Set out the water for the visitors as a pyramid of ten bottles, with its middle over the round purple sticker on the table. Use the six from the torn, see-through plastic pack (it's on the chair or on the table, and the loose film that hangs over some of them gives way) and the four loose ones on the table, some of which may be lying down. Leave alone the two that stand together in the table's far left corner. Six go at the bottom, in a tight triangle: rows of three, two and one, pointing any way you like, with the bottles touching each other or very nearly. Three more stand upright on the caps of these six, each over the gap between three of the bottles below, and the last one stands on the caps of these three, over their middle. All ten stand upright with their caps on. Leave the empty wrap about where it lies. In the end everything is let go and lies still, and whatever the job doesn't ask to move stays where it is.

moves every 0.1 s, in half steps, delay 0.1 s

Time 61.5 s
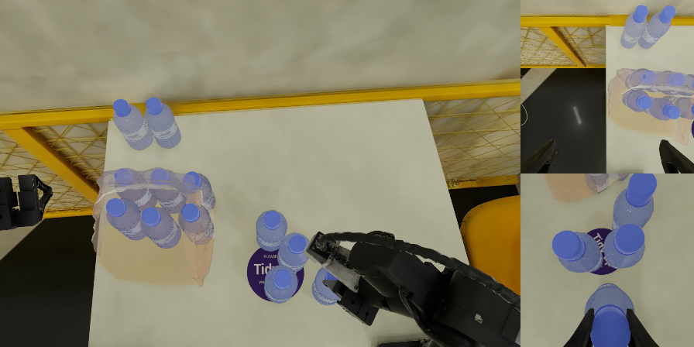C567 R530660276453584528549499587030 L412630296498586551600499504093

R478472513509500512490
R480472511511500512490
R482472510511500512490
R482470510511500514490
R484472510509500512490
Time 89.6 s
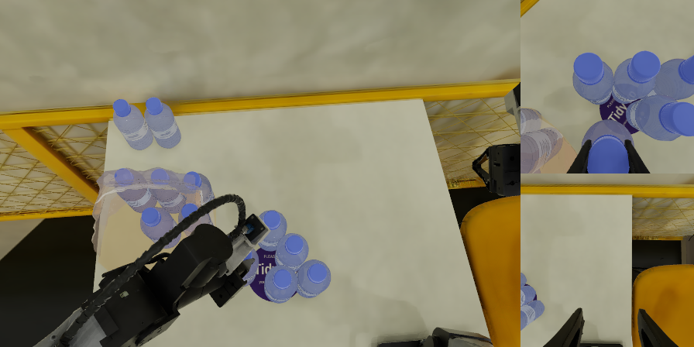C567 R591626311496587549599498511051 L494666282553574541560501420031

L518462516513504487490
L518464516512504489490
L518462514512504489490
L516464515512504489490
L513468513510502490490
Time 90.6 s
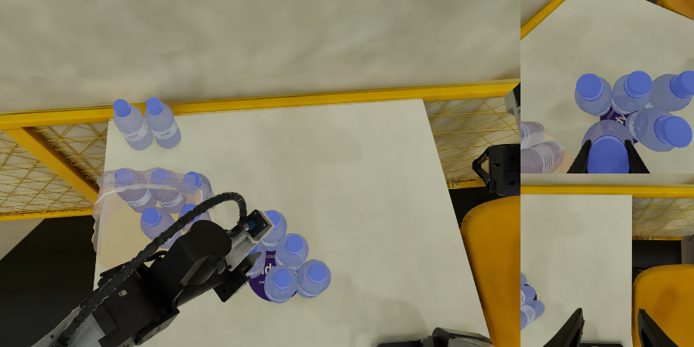C567 R591626311496587549599498511051 L497663284558569543559502419031

L500496498
L500496498
hold
hold
hold
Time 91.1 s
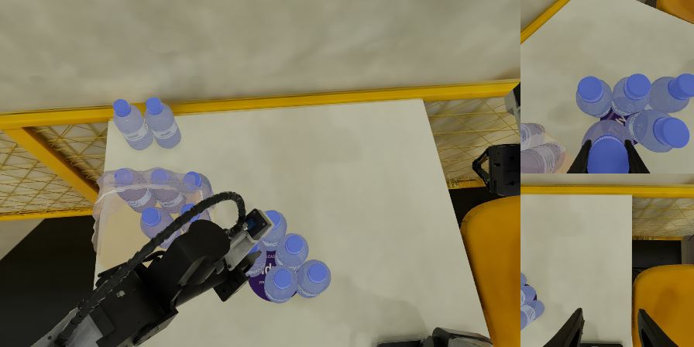C567 R591626311496587549599498511051 L497662284559568544558502419031

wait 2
L504508499
L508514500
L516522500
L521530501498498502490
L519536504
L517542502497496505490
L511544502499496504490
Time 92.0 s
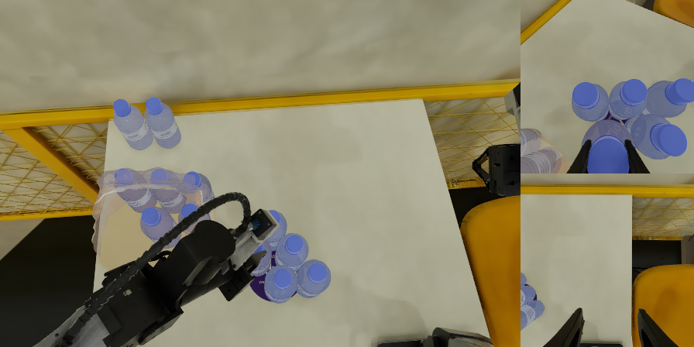C567 R591626311496587549599498511051 L500662284560567544558501418031

L507544503499496504490
L504550501497496507490
L504554501495496507490
L504554499495496507490
L502548500497496507490
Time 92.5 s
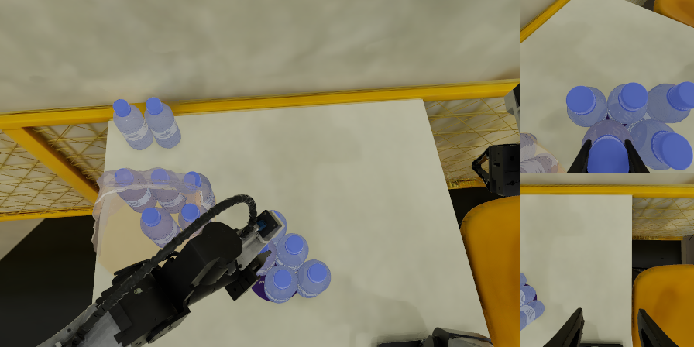C567 R591626311496587549599498511051 L502664285560567544558502418031

L500540500497494505490
L498536500497494505490
L498534500497496505490
L498534498497496507490
L498534498497496507490
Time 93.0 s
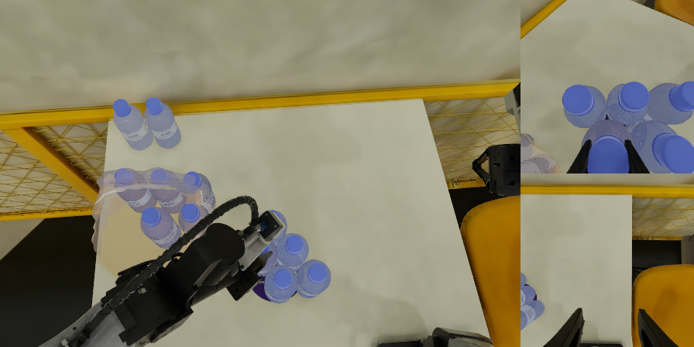C567 R591626311496587549599498511051 L502666285560567544558501419031

L496530499497496507490
L496520499
L496510501
hold
hold
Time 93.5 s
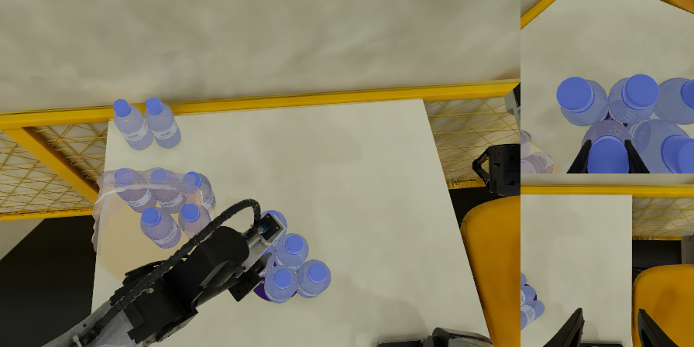C567 R591626311496587549599498511051 L502670285557569545560502420031

hold
L500502498
L500502498500500500522
L498502498500500500522
L498502498500500500520
L490512492495500505500
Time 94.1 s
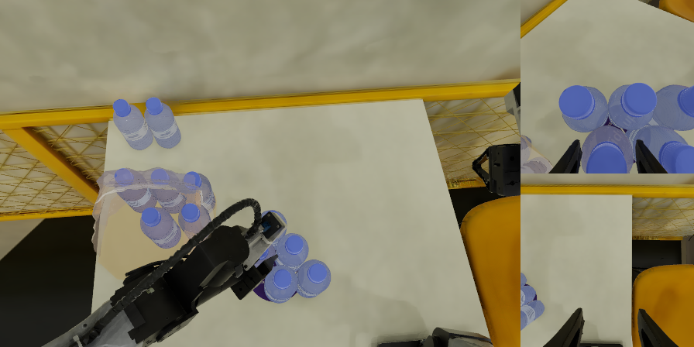C567 R591626311496587549599498511051 L503668286559566546560503420051

L487516489494500508500
L487516489494500508500
L485506487494500508500
L483492487495500505500
L480468484
